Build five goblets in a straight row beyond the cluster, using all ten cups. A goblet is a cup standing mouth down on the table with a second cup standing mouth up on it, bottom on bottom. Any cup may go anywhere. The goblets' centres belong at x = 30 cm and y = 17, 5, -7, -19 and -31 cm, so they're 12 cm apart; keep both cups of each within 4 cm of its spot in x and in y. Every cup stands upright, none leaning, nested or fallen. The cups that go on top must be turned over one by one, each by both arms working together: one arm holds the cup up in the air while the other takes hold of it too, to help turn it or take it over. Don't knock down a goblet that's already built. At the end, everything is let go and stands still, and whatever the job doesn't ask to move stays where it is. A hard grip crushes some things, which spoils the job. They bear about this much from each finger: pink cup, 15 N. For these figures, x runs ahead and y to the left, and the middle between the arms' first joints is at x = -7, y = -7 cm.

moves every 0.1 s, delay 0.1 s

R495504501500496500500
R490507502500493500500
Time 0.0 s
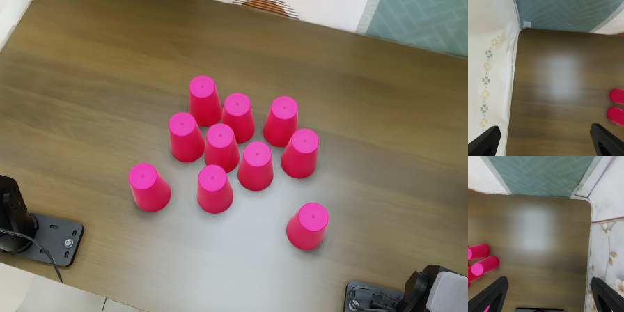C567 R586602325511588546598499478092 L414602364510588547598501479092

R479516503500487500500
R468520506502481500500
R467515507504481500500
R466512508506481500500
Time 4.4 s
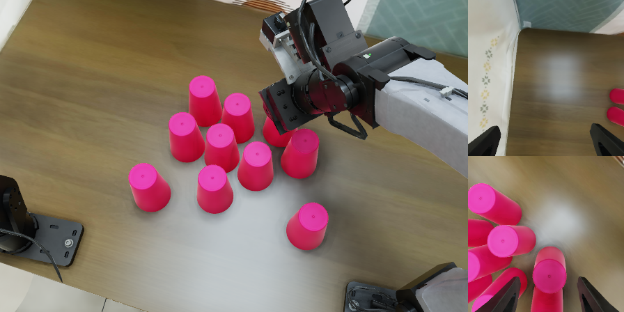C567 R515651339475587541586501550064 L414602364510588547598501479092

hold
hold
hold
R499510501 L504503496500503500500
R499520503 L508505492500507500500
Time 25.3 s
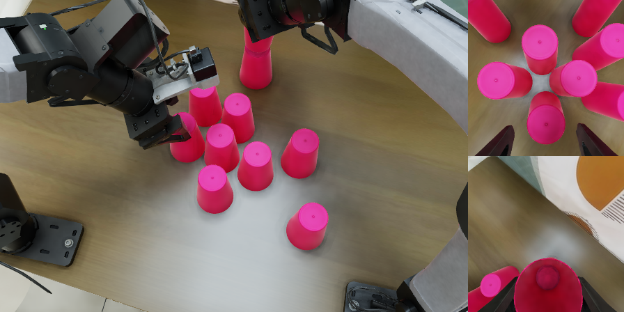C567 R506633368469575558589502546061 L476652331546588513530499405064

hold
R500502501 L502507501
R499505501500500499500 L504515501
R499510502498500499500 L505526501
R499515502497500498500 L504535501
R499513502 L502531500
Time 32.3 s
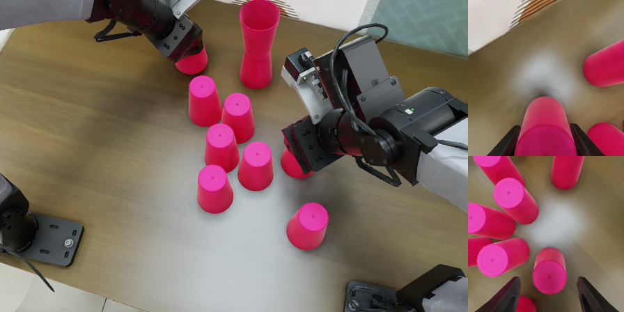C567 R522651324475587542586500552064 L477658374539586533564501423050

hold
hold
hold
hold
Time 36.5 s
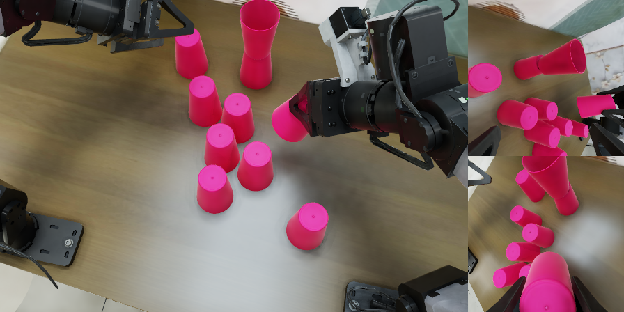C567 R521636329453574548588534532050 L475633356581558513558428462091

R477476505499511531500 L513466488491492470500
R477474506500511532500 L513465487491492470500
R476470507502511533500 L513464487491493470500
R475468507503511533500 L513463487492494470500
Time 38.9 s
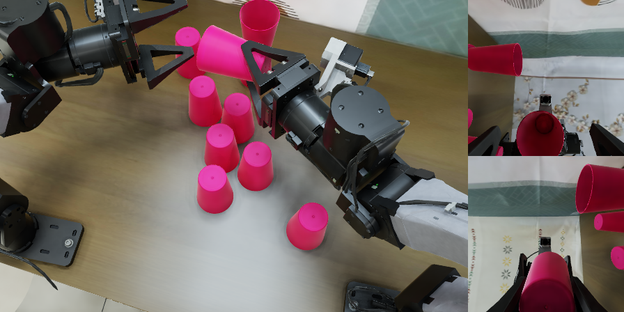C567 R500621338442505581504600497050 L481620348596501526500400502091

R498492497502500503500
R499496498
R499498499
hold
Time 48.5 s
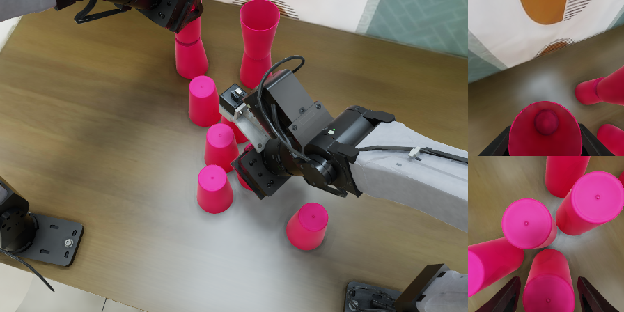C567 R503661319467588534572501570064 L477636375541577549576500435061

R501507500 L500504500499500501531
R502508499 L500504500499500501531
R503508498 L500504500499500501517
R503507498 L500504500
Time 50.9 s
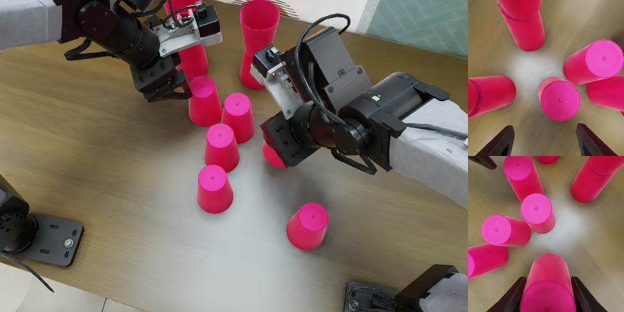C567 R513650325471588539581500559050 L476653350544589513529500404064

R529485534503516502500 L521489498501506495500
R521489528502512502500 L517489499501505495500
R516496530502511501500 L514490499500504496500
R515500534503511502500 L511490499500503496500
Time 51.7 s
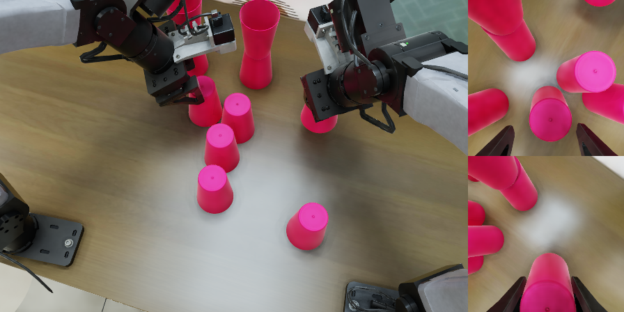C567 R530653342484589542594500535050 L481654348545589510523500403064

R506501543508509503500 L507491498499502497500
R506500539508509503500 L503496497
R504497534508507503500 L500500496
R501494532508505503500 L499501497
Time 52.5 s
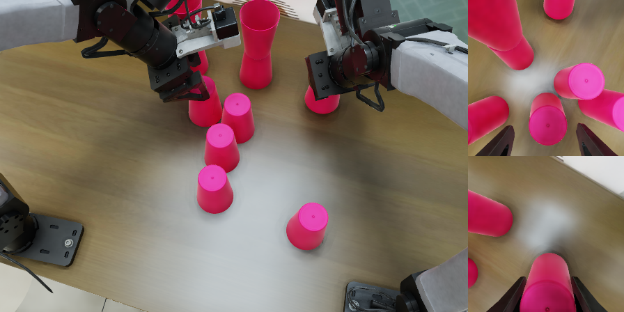C567 R534660356488588545596500526050 L483652348548587509521499402064

R498492521506501502500
R498493521506501502500
R498492519506501502500
R498491517506501502500
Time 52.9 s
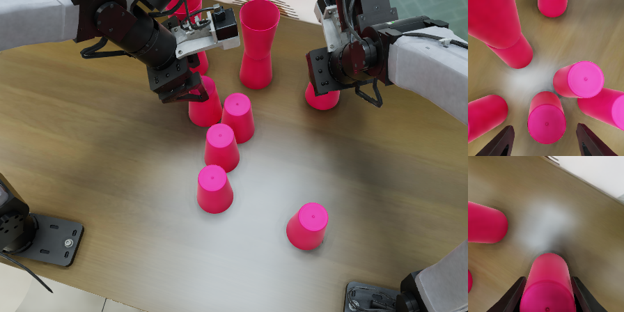C567 R535662358488588546597500525050 L483652348548587509521498402064

R497489515506500502500
R497488514506500502500
R497488514506500502500
R497488513506500502500
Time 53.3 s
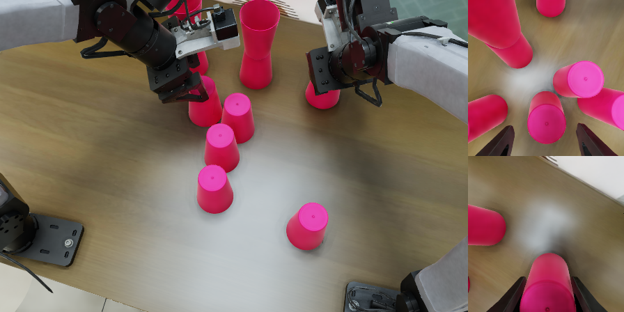C567 R535662359488588546597500525050 L483652348548587508521498402064

R497490511505500502500
R498494507503500501500
R498497503
hold
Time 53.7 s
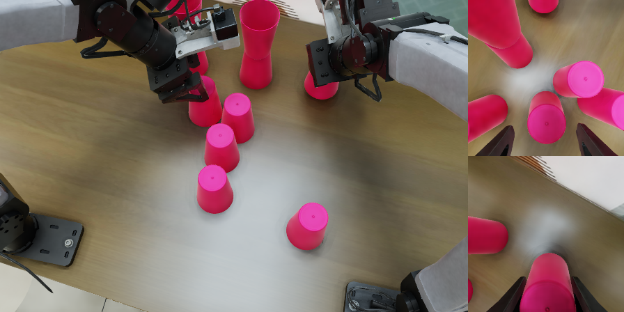C567 R534660362487586550597500525050 L483652348548587508521498402064

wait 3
R500503499 L503507500
R500505499498500500500 L505515500
R500509498 L506525501
R500512498496500499500 L505535501
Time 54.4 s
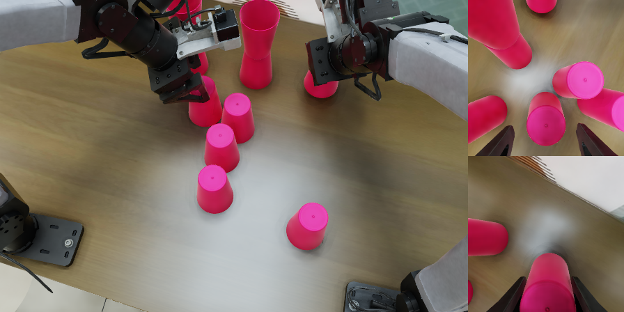C567 R534660363487586550597500525050 L484653348548587508520498402064

R500510498497500500500 L502532500
R500507498 L501522501
R500503498 L503510503
R500502498 L502507503
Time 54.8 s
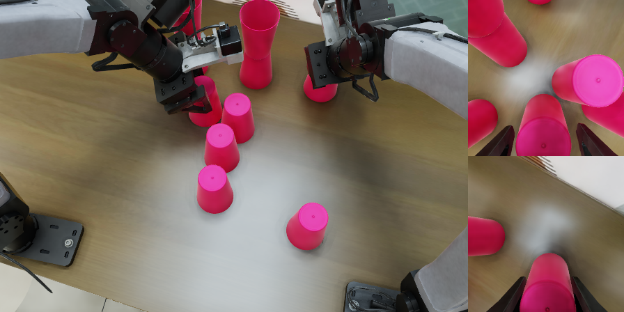C567 R534663362488587548597500525050 L484660348547588507519498402064

R500502498499500500519 L500508501
R500502498499500500519 L499509500
R500502498499500500511 L499509499
R500502498 L498508499
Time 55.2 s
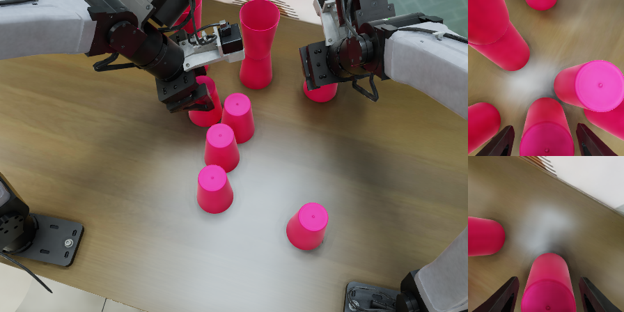C567 R534663362488587548597500525068 L485660348548587508519499402064

R500502498 L499506500
R500502498 L499503501
R500496496
R501490493499500501500
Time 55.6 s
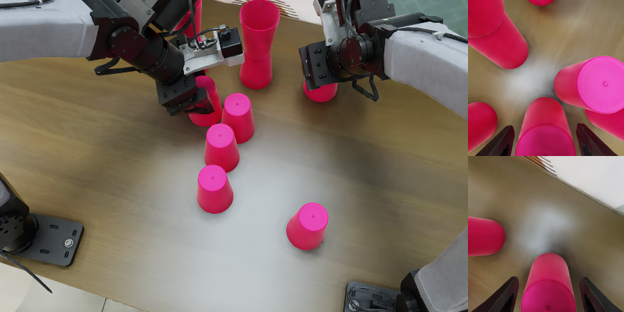C567 R534663362488587548597500525068 L485662348548587508520499402064

R501477488499501505500 L499501500500500501484
R502463482499502510500 L499500499500500501484
R502455481500503512500 L500500499500500500491
R501448479500504515500
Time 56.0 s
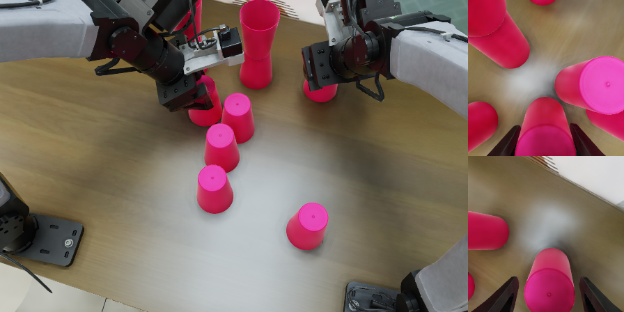C567 R535659360485587547597504525068 L484662348548587509520499402050

R499449476498504516500
R499450473497504518500
R498462476497503514500
R496464475496504518523 L497492499
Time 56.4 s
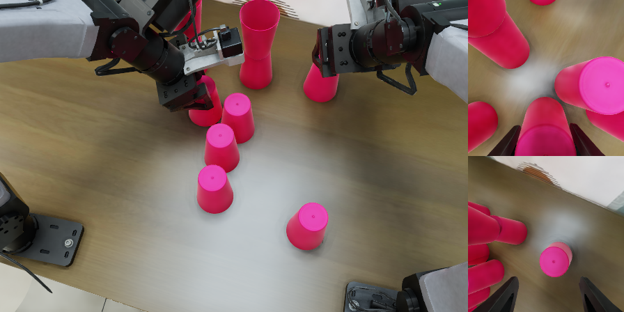C567 R536645356474583550596517521068 L485662348548587509521499402049

R494464473496504522523 L496484499
R494467475496505525512 L493470498
R492471478497505525500 L490456497499499499500
R489481480497504523500 L490447498499499497500
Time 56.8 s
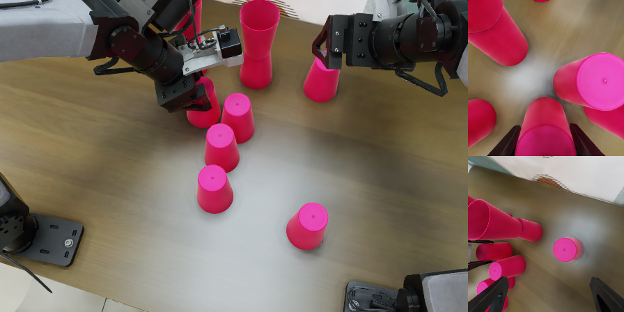C567 R535636352462577551592535517091 L483661347546588508521498402049

R489490480495503522500 L492439499497496492500
R490491483496503523500 L491439497494493489500
R491487487499503522500 L491445494491492488500
R489483488501504524500 L497449491488490485500
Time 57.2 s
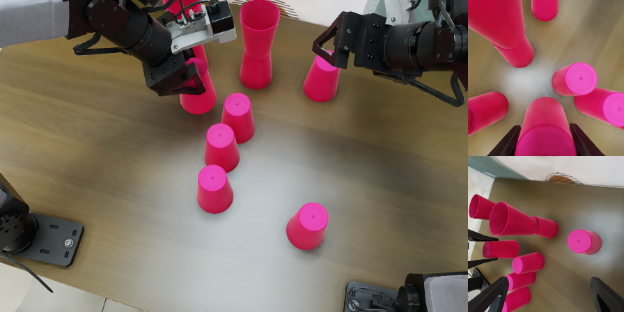C567 R534634349449571549584553511091 L482647348550586509525495403049

R488480487501505527500 L502453490486489482500
R488478487501505529500 L506460490485487479500
R488477488501505531500 L509464492484486477500
R488476489502505531500 L511469492484485476500
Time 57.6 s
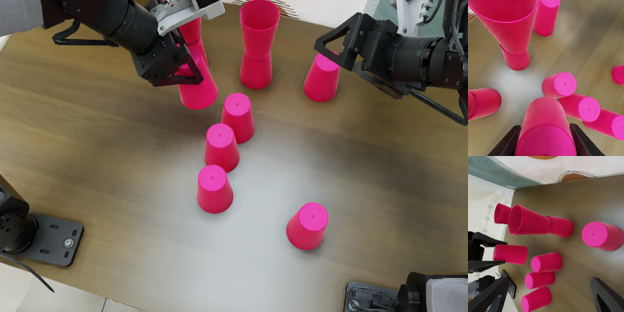C567 R532632346438558552570571505091 L482639345559580505535480409049

R487475489502505532500 L513474493484485475500
R488473489503505532500 L514474495485484475500
R489471490503505532500 L515470498487484474500
R487470491503505531500 L516466500488484473500
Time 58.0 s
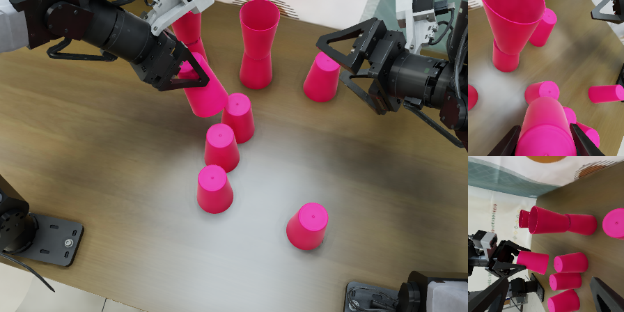C567 R530630343428540557547588499091 L484638342571571503545458421049

R484469492504505531500 L517465500489485472500
R478470494504505531500 L518465499489485472500
R472470495504504531500 L518464499489485472500
R475470498505504525500 L519462498489486472500
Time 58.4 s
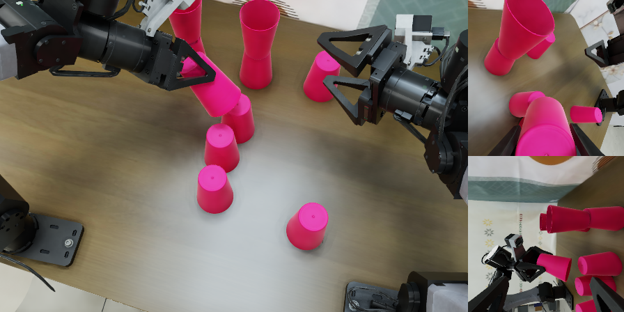C567 R527628341424522561524597494091 L486636342580559508550441436049

R485474502505506520500 L518460499490485472500
R495480504505506513500 L517460501490484472500
R499487502504505508500 L515459503491483472500
R501491501503504505500 L514459505491482473500
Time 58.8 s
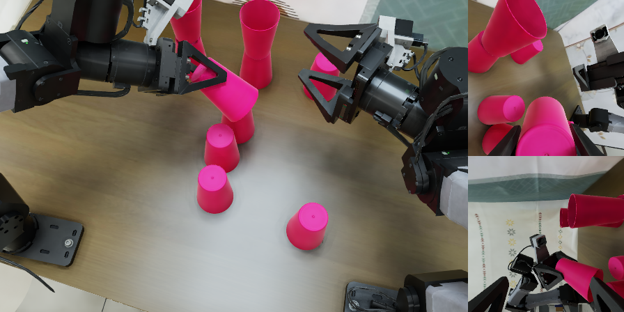C567 R519622341422505562504600497091 L491634338589544512544421457049

R500496499502503503500 L513458506492481473500
L512457507492480472500
R499501498 L510458507493480473500
L506459510496484477500
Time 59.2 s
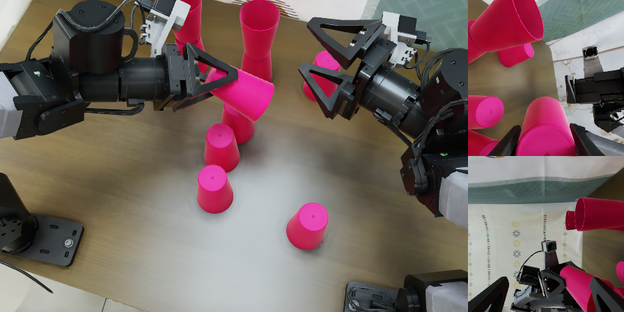C567 R519620341423501564501600499091 L495632336592532521536410476049

L504459510496484477500
L503462510496484477500
L503467507496486480500
L502469508494485479500
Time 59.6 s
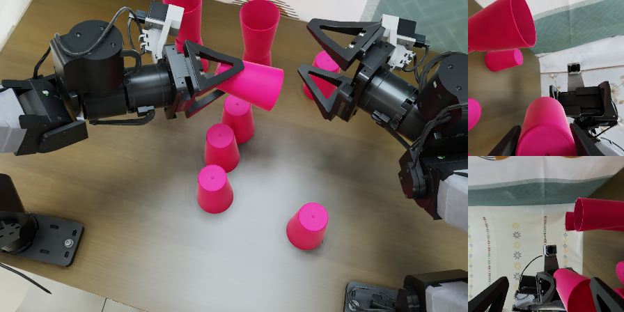C567 R519621341424501565500600499091 L497629336593522531527405487049

L502471509492482477500
L501475508493484479500
L499476509494485481500
L497474512498488484500
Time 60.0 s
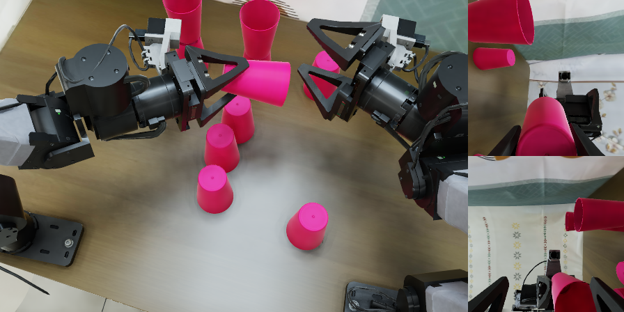C567 R519621341424501565500600499091 L499627335590513541514401500049

L496475511501492488500
L497479508502495491500
L497482506503496493500
L497483505503497494500
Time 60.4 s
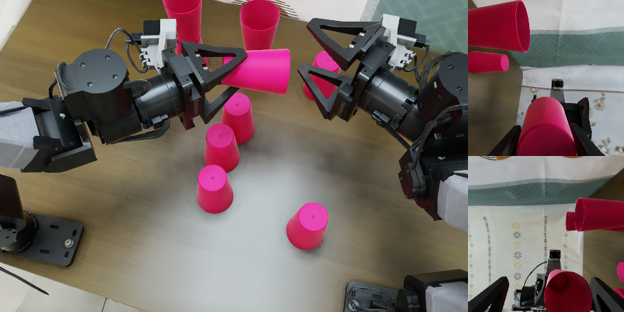C567 R519620341424500565500600499091 L499624336588508546507400504049

L498483505503497494500
L498486504503498495500
L499489503502499496500
L499492502
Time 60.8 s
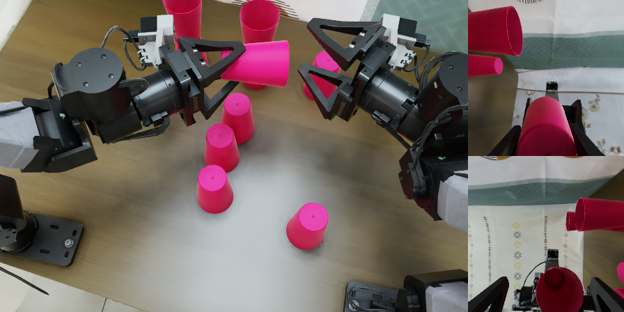C567 R519620341424500565500600500091 L499622337588505548504400502049

L500496501
L500497500
hold
hold
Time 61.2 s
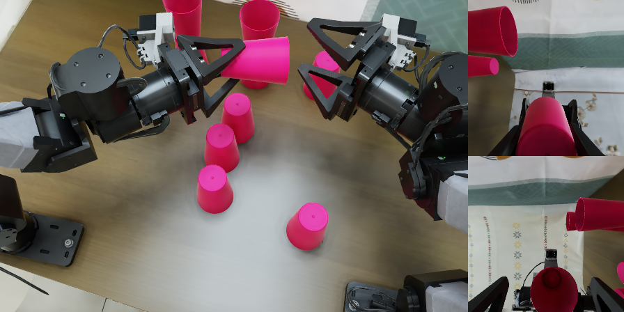C567 R519620341424500565500600500091 L499621337588502548502400501049

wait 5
R495504498
R490507497
R480506495
R475501496
R479498499501503500500
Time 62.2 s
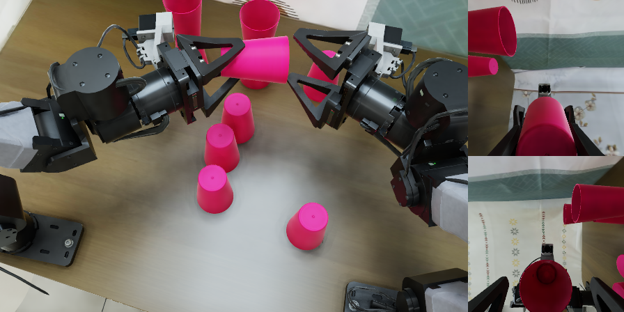C567 R515622339422502563500600498091 L499620337588502548501400501049

R487498503501504501500
R498498507501505501500
R501498507501505501500
R502499507501504500500
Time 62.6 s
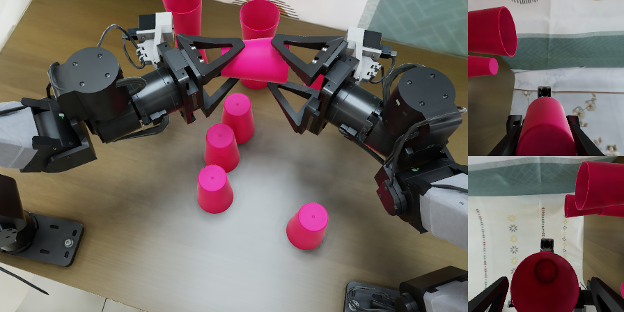C567 R508622337422502562501600498091 L498621337588502548502400501049

R502499505
R502499505
R501499504
R501499504501501500468
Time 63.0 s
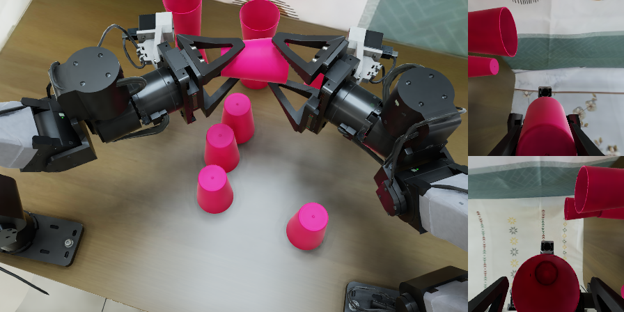C567 R509622337423502564501600498091 L499621337588502548502400501049

R501499503501501500468
R500499503501500500483
R500500502
hold
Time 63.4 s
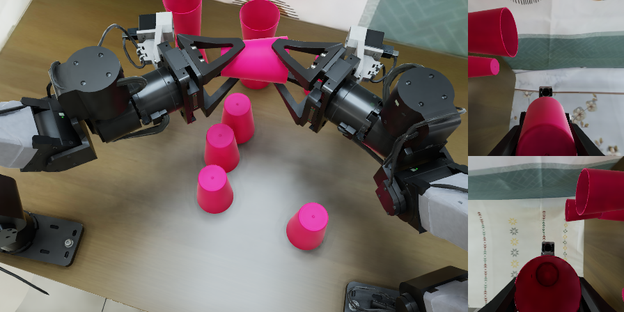C567 R509622338423501564500600499061 L498621337587503548502400502049

hold
hold
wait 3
R501499501 L500499499500500500540
R502499501 L500499499500500500540
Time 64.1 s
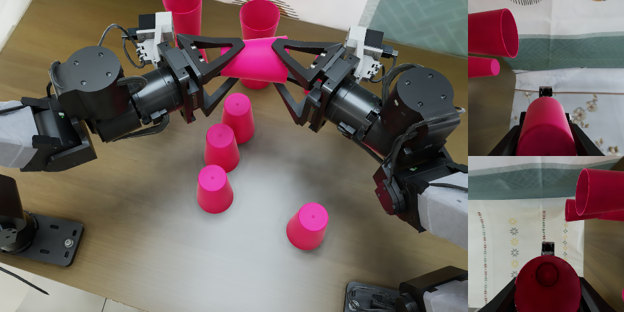C567 R509622338423501564500600499061 L498621337587503549502400502058

R512499504501500496500 L497500499500500500525
R523499507502499493500 L493502499
R527499508502498485500 L482507499501501508500
R523498504503494479500 L472514500502502515500
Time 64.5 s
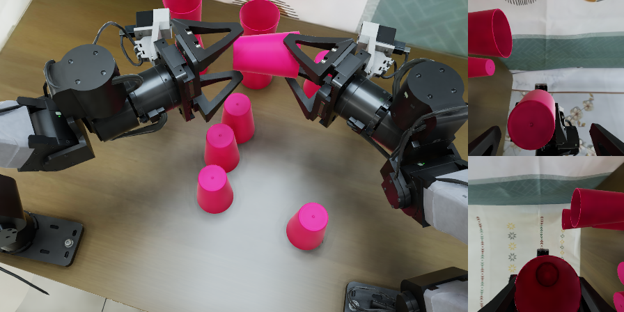C567 R513623341426503567503600499061 L498619337587501549500400501091

R513498499503491475500 L474528501502504524500
R507504496502490472500 L484544500502505532500
R504512494500491471500 L499556498500507538472
R505514493499492470500 L504554498501507538472
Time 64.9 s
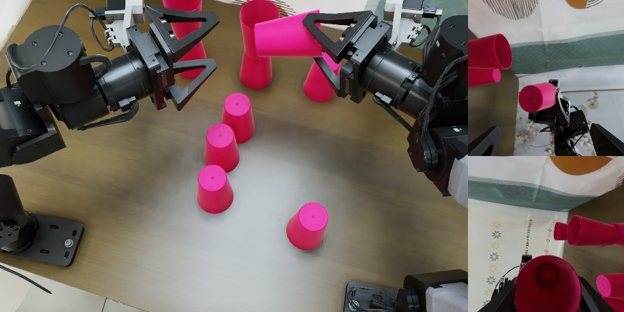C567 R521619346427517567527596506061 L490616339587508548512401494085

R508514495499493470500 L505549499502507537485
R510514497499494470500 L504552500502506537500
R512517499499496470500 L502552500501506538500
R513521499497497469500 L501550499502506537500
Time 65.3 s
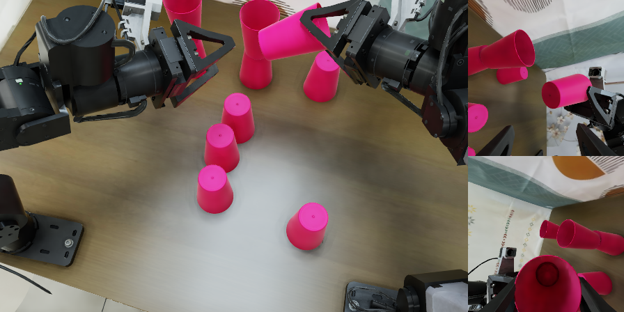C567 R522618347431533564552584513061 L493623339584531544539409488064

R513520499498497469500 L500548499502506537500
R513516500499497469500 L499549498503506537500
R511515498499496469500 L497549498503505538500
R511514498499496469500 L495548499504504538500
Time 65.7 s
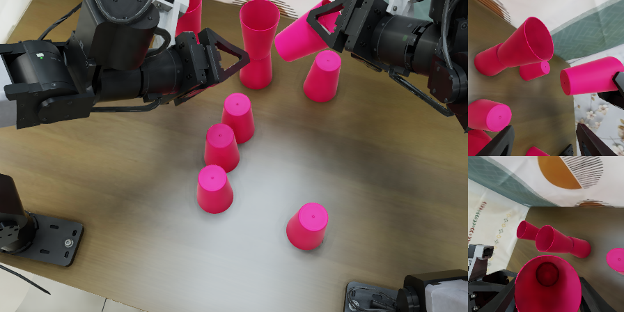C567 R526620351442550564574566515061 L496630339576551540562424481064

R512513498499496469500 L493547500505504538500
R513512498499497469500 L491546501505504538500
R514516503499497469500 L490546501505504538500
R515520508499497468500 L489544501505504538500
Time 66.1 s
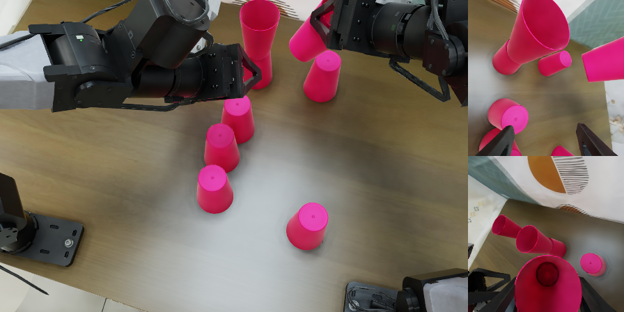C567 R529622353457563565589542519061 L499638340562568540579444473064

R515524511499497472500 L487540500505503535500
R513523510499498477500 L484536500504502531500
R510517508499498482500 L482531500503501527500
R506511507500498486500 L483528500502501523500
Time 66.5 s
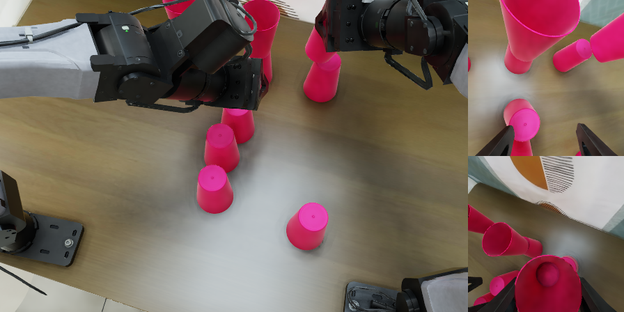C567 R533628357471571564596520521061 L501643340548578541587463468064

R504506506501498489500 L484526499502501521500
R502504504501498492500 L484525498501500519500
R501503504501498493500 L485525498502501520500
R499502505501499494500 L485524499502501522500
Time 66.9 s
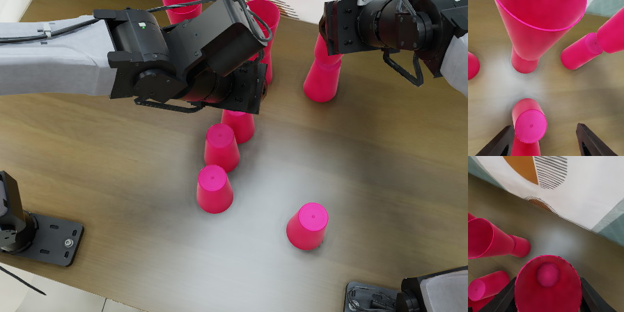C567 R535632360479574563597509522061 L500645341540581542590474465064

R499502507502499494500 L486525499503502524500
R498500507502499495500 L485524499502501524500
R498498505502499496500 L482524498502501522500
R497496503 L481523498502501521500
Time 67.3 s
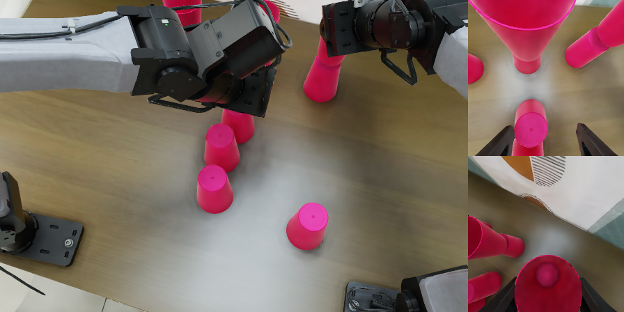C567 R536634361483576563597503523061 L501647341532584544592484463064

R496495502 L480522498501500518500
R496495502 L482521498501500516500
R496495501 L483520498501499514500
R497496501 L484519498501500514500
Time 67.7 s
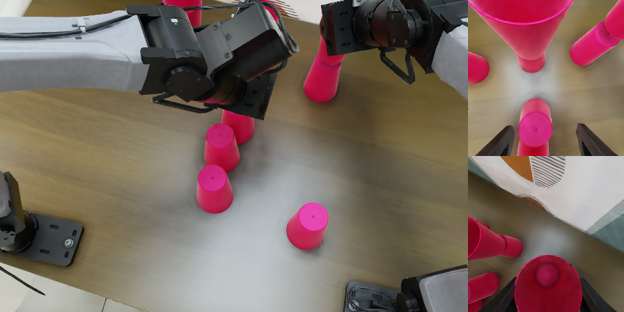C567 R536634362484576563597501523061 L501647341528585544592490462064

R498498500 L484519498500500513500
L486516498500500511500
L489510498500499508500
L493505499500499504500
